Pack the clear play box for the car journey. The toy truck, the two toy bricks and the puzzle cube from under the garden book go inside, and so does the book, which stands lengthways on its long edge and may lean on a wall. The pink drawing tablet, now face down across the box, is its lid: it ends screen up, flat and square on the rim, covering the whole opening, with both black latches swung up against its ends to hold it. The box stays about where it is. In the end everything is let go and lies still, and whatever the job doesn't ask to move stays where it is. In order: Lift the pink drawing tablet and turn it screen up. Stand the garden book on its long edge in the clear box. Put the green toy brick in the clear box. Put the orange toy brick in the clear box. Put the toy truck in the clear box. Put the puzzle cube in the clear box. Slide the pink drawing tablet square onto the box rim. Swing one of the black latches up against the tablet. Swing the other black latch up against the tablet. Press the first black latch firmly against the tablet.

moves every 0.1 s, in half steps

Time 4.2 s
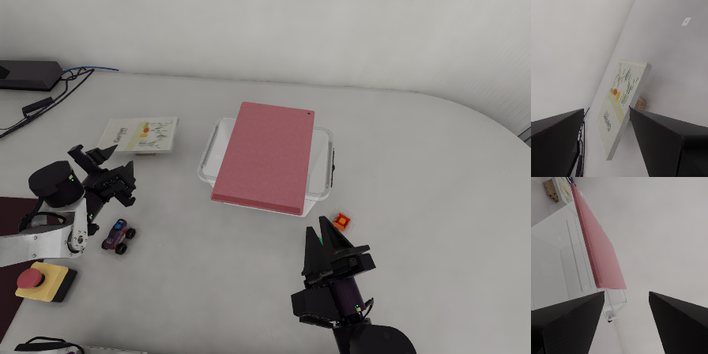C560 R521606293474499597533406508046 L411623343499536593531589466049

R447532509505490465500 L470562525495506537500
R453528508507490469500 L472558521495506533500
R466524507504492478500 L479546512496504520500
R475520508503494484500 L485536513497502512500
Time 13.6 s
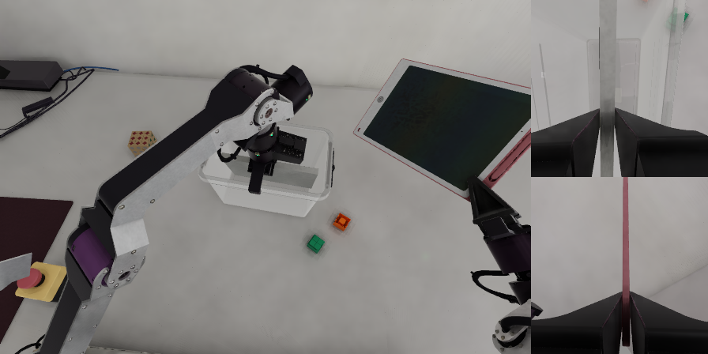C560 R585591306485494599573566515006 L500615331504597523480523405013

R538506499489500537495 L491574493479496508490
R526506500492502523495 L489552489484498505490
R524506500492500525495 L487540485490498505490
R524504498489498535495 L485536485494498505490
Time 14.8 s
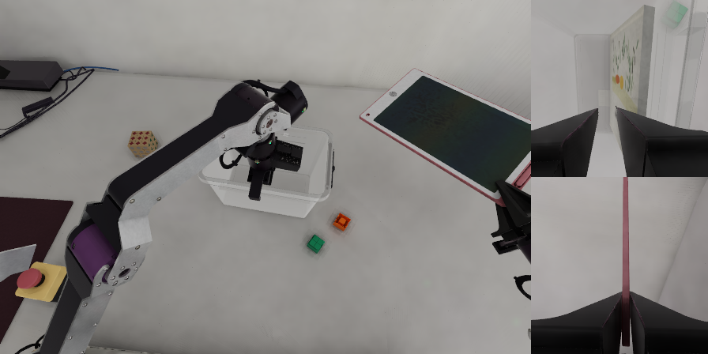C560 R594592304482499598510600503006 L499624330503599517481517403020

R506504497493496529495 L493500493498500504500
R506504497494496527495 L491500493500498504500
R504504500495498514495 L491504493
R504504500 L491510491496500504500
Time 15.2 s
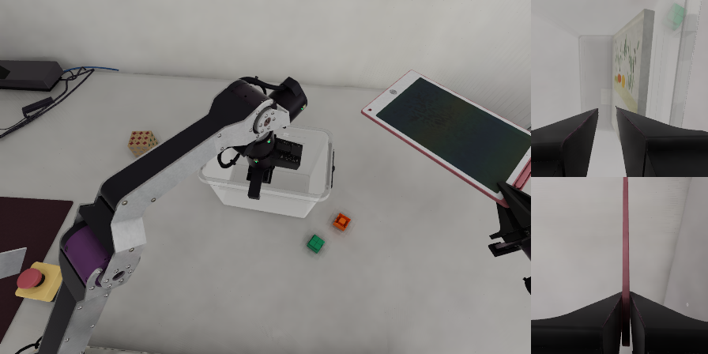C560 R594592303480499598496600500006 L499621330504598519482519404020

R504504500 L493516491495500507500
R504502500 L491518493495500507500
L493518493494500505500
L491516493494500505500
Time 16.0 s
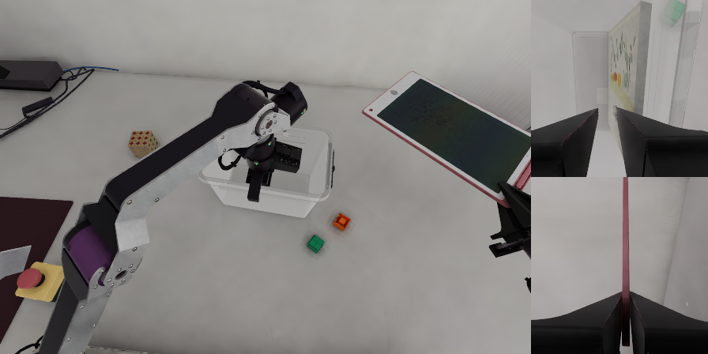C560 R594592303480500598495600499006 L498624330502599516482516403020

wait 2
L502478502
L506456501502498498500
L513432493505490492500
L514422481505482488500
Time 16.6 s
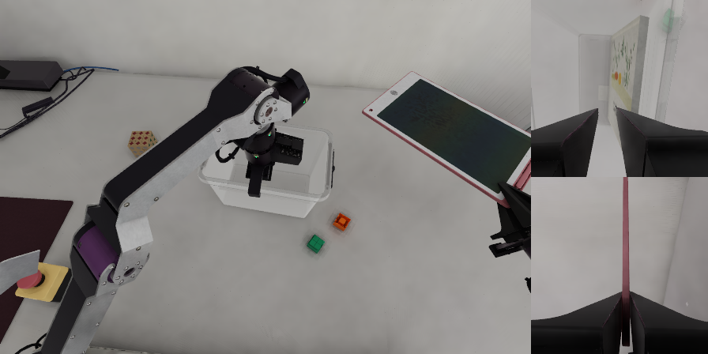C560 R594592303480500598495600499006 L498615328502599517487517402020

L525434462507476483500
L532446449506472479500
L532470433503472484500
L532484429501470486500
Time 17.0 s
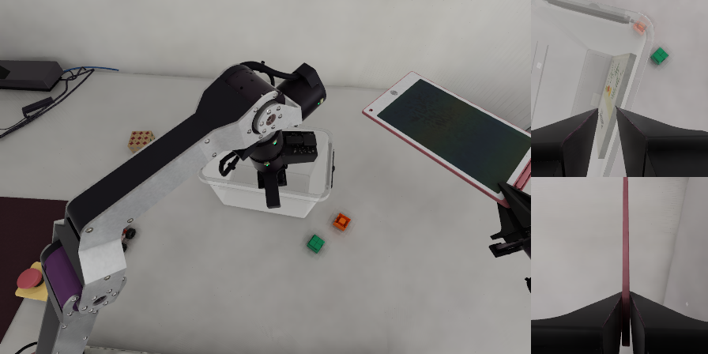C560 R594592303480500598495600499006 L504607319511597521512519403020

L522494450499482492500
L522504450499484494500
L527512445499472490500
L522512450497482492500
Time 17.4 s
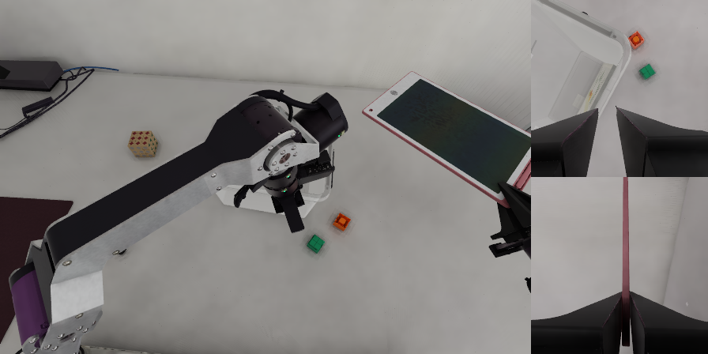C560 R594592303480500598495600499006 L507608310513597522529518406020

L525514448497482492540
L529520447499470486540
L521518462499482492531
L521530464497484494512
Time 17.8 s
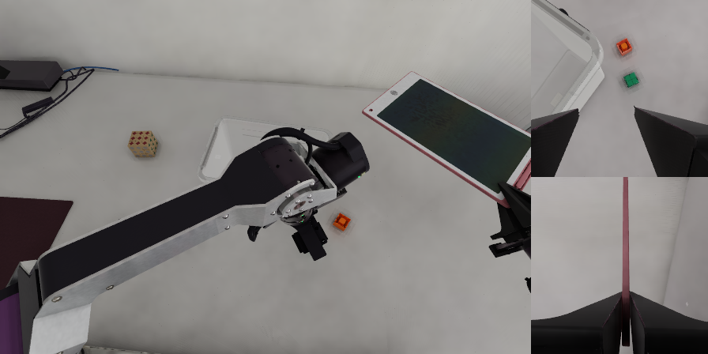C560 R594592303480500598495600499006 L513612300516596523545513412062

L528544471499472488500
L520538476499482492500
L520548478497486494500
L527556490497476490500
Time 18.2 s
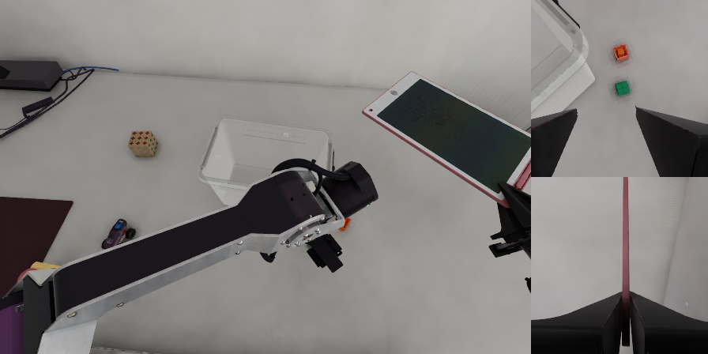C560 R594592303480500598495600499006 L518620296521595525560508420063

L523554492497478492500
L524564494497480492500
L528566500497478490500
L524562502497480492500
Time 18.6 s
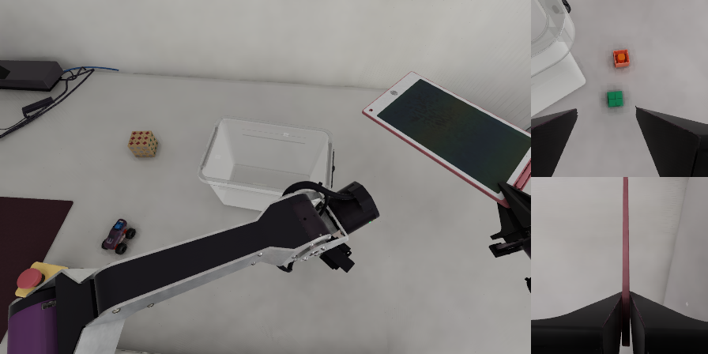C560 R594592303480500598495600499006 L523630296524593527572501431063

L516558503498486496500
L510550503498492498500
L506542503
L504534504500496500500
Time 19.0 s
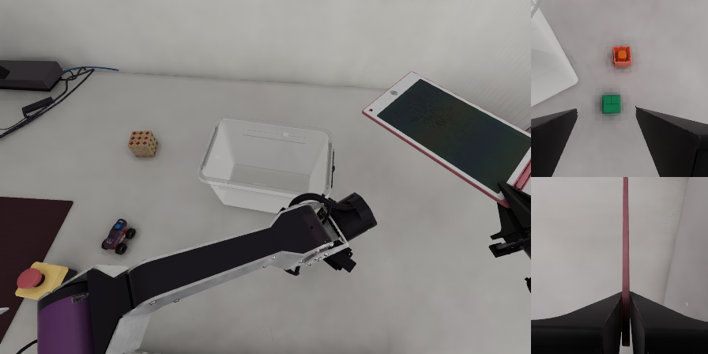C560 R594592303480500598495600499006 L525638296525593527576499434063

L504528504500494500500
L502522502
L504520502498496498500
L504518502
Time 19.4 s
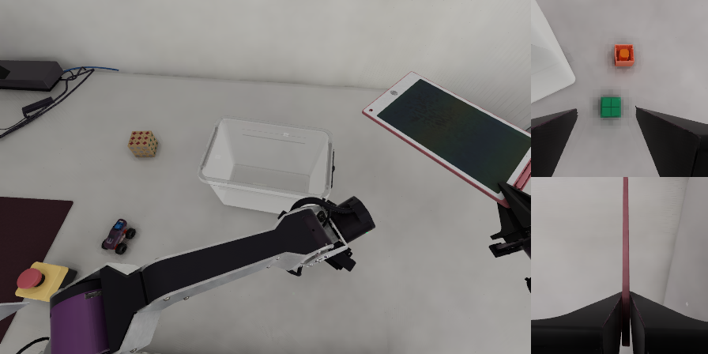C560 R594592303480500598495600499006 L527642297525593528578498437063

L502520502
L502520500500498500500
L502514500
L500508500
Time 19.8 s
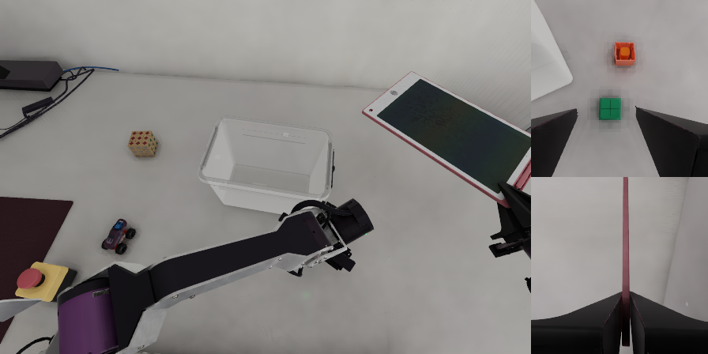C560 R594592303480500598495600499006 L527645297525593528578498438063

hold
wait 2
L502518502
L504534504
L504548504
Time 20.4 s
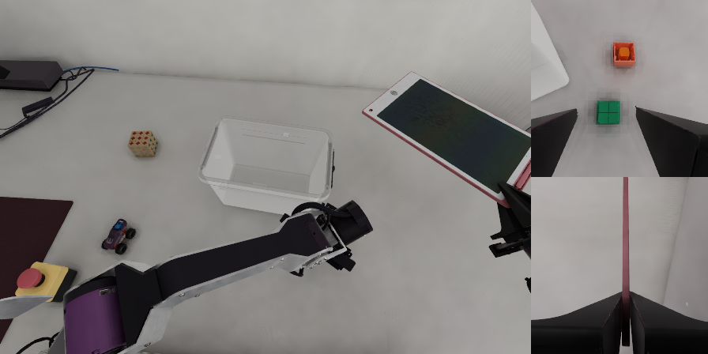C560 R594592303480500598495600499006 L528647298526592528578497438063

L502552502498502502500
L504550502
L504548504
L502532502498502502460
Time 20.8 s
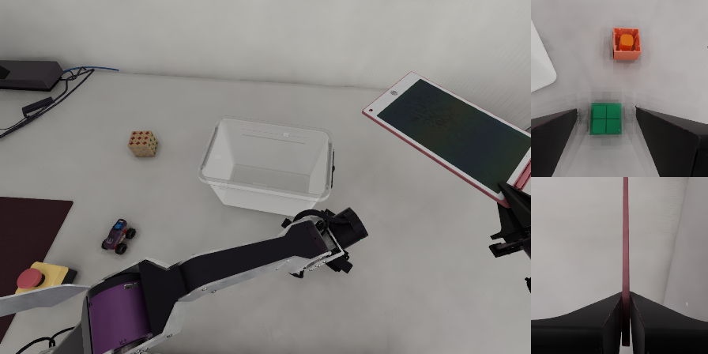C560 R594592303480500598495600499006 L529656298525593528578498438057

L500516498498502502460
L500504500500502500460
L500498500500500498469
L500496500500500500470
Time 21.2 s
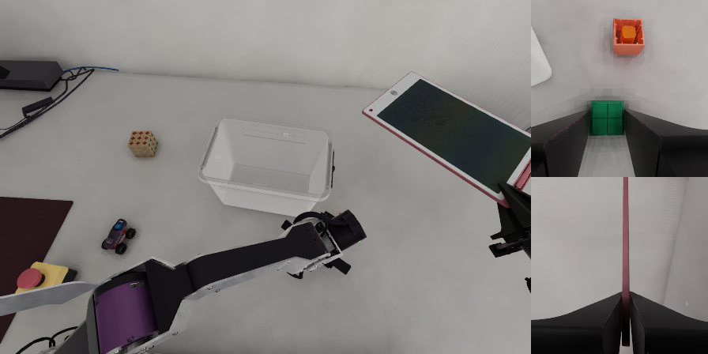C560 R594592303480500598495600499006 L529658298525593528578498437031

L500498500500502500470
L502498502500500498470
L500476500
L500452500
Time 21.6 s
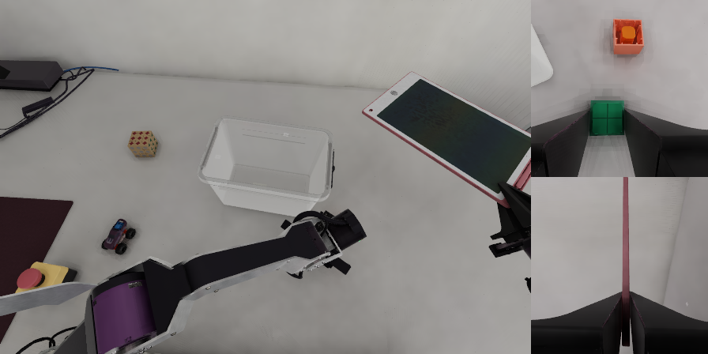C560 R594592303480500598495600499006 L529656298524593527578498437031

L502432502
L508422503
L506422503
L506424503
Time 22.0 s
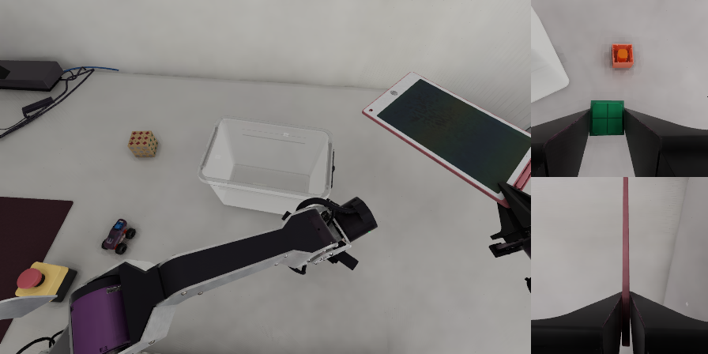C560 R594592303480500598495600499006 L529645298524593527578498437031

L506450503
L506478503
hold
L498504500
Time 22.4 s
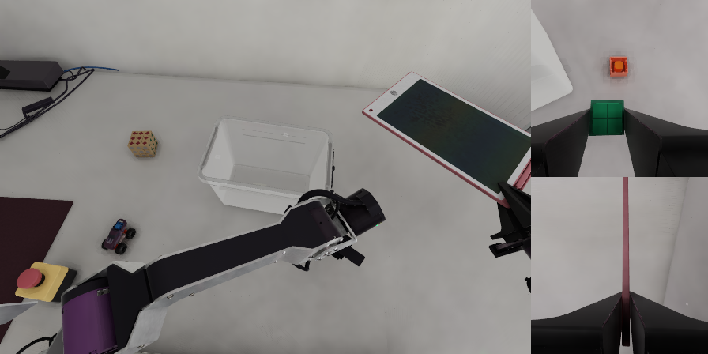C560 R594592303480500598495600499006 L530638298526592528578497437031

L498504500
hold
hold
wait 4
L500458498
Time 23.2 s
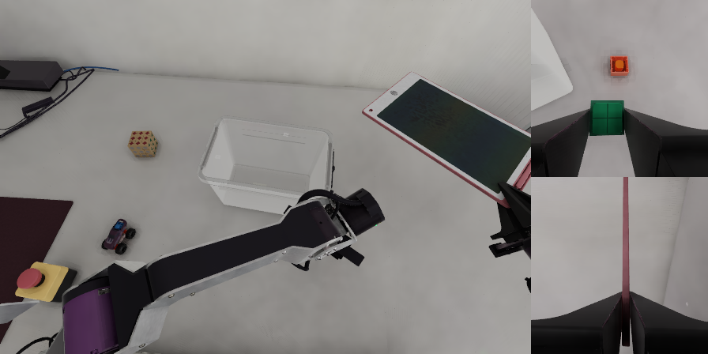C560 R594592303480500598495600499006 L530638298526592528578497437031

L500414496498498498490
L504376500497496486490
L507360505496492478490
L494378519494490480490
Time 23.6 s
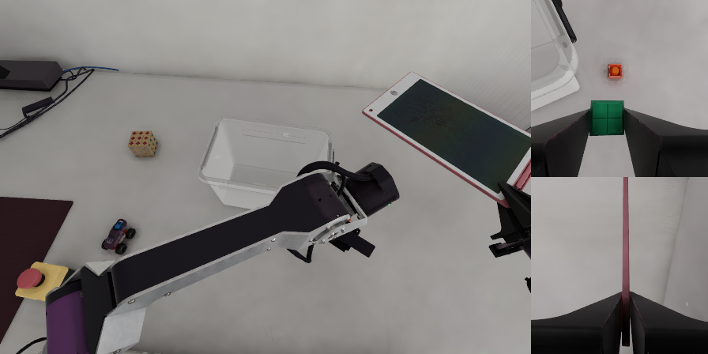C560 R594592303480500598495600499006 L528619297529593523579491440031

L491396529494492482490
L484426550495492484490
L482450564495490484490
L484476550495492490490
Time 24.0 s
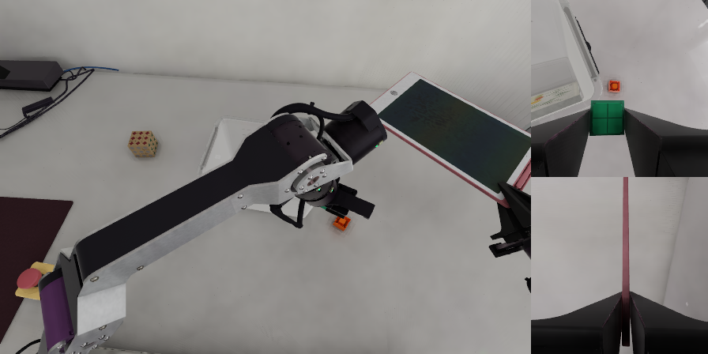C560 R594592303480500598495600499006 L524607306537591521581479446031

L482496550495494492490
L481504558493496491490
L481504556495496492490
L479518562495492492490
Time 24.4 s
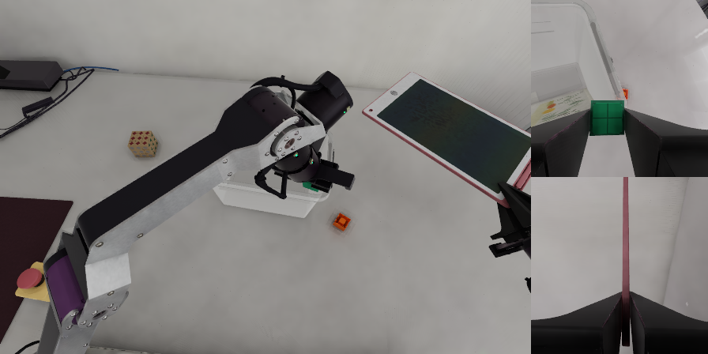C560 R594592303480500598495600499006 L521608314540590517582474449031

L481530560493494491490
L484534552493496493490
L482550548492494497490
L490560541490494495490
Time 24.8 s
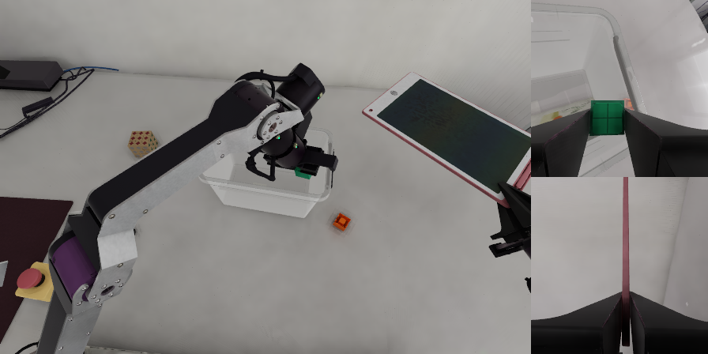C560 R594592303480500598495600499006 L518614324546588514581465454031

L489570539489494493490
L492550525494496497490
L492552521494496499490
L500558522493496495490
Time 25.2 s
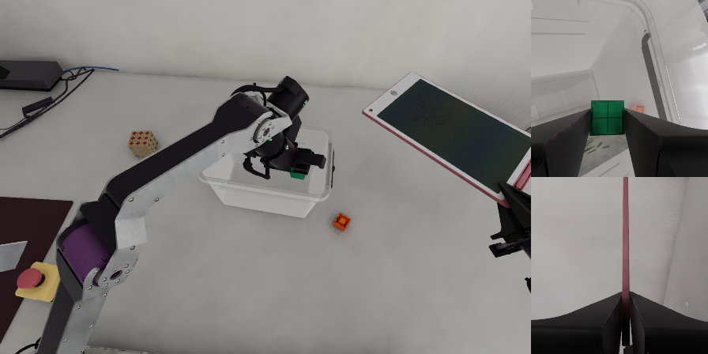C560 R594592303480500598495600499006 L517625330549587511581460457031

L500570522491496493490
L493558515492498499490
L493560515492496499490
L501564516493496495490
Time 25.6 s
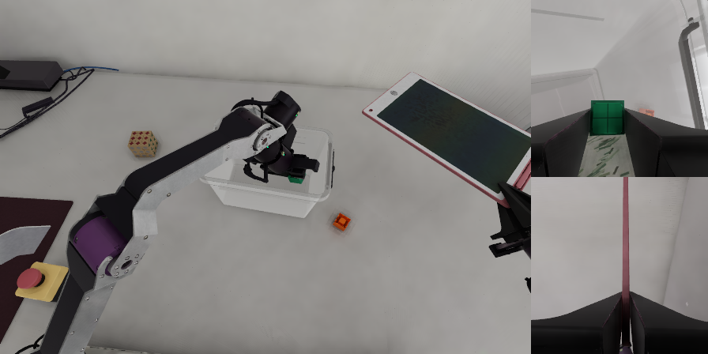C560 R594592303480500598495600499006 L517635332551586508581456460031

L503568516495496494490
L497570508494498499490
L496558504
L500544502
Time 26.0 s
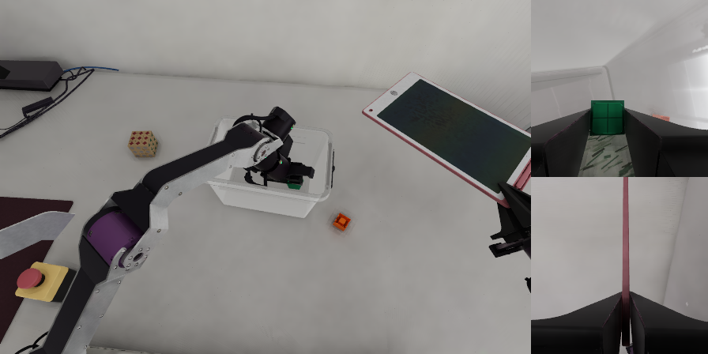C560 R594592303480500598495600499006 L517647335553585506580453463031

L500532504498498500490
L500520502
L502516502
L502516502
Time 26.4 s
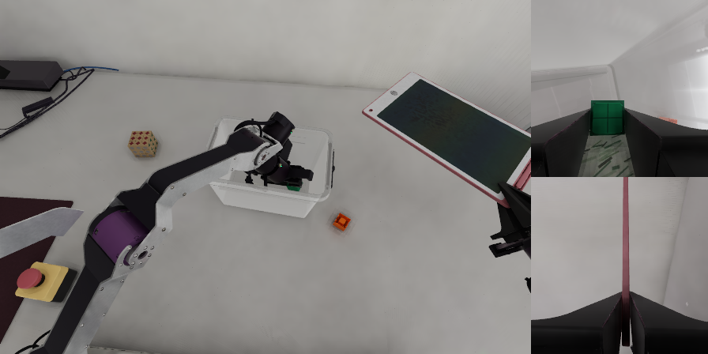C560 R594592303480500598495600499006 L517651335553585506580452463031

L500518500
L500518498
L500516500
L500516500
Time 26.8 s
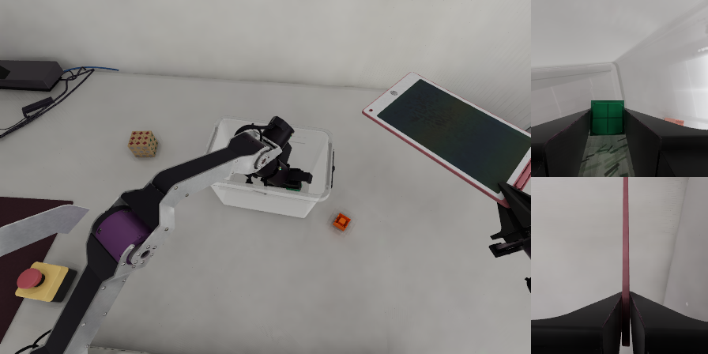C560 R594592303480500598495600499006 L517654335553585506580452463031

L502510500500500498514
L500504500500500498513
L500500502500498500511
hold
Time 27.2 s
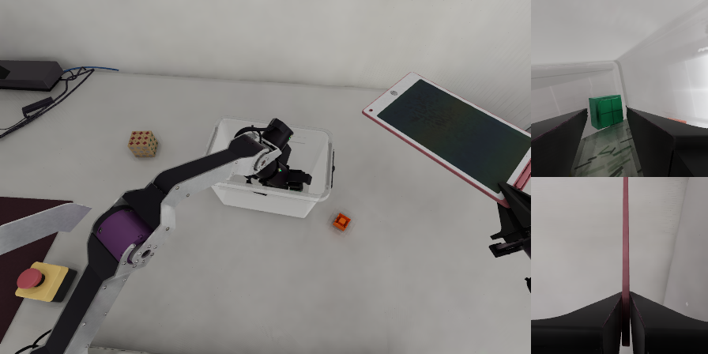C560 R594592303480500598495600499006 L517655335553584505580452464043

hold
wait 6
L500466500502500500500
L498434498504500500500
L497394494512500499500
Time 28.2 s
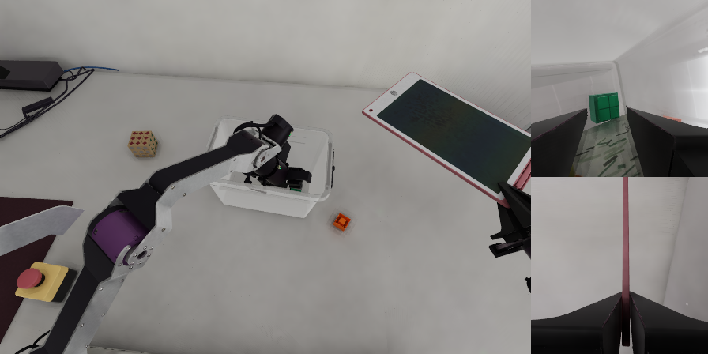C560 R594592303480500598495600499006 L516652334552585505581453465043

L497368490518500498500
L498362474522500498500
L499366464526500500500
L510378451526500500500
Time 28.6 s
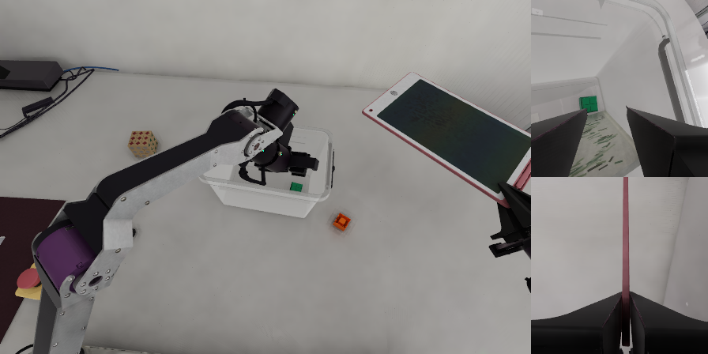C560 R594592303480500598495600499006 L515626331551583521582460459043

L523384446526500500500
L543404440526500500500
L559420439526500500500
L569450442524502502500
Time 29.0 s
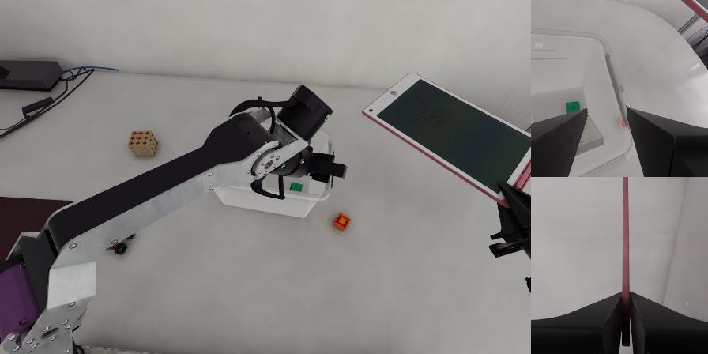C560 R594592303480500598495600499006 L523609322549579537584469455043

L569472446520502502500
L568486450518502500500
L543496466510502501500
L543506466510502501500
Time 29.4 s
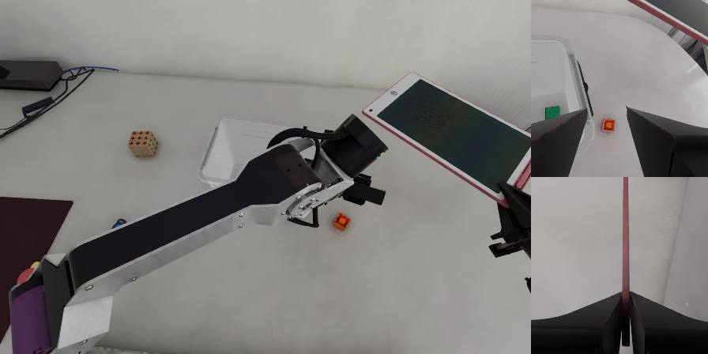C560 R594592303480500598495600499006 L533606313549575544583475451043

L549512466514498503500
L553518459514500503500
L554538455514500503521
L547550462516498505521
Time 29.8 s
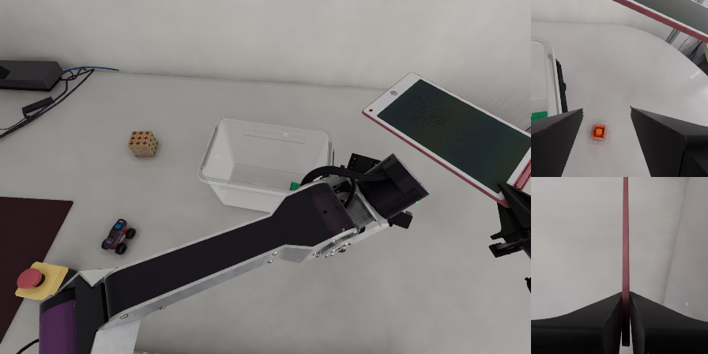C560 R594592303480500598495600499006 L543608308546569556585482451057

L532550471512500505512
L518566478511498507500
L511574485513496507500
L509576487511498507500
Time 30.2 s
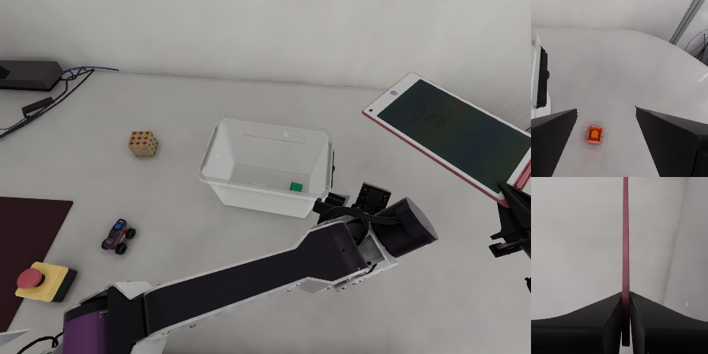C560 R594592303480500598495600499006 L547618305543564563587488452064

L497586492509498509500
L490586497511496509500
L486584501511496509500
L488566499507500507500
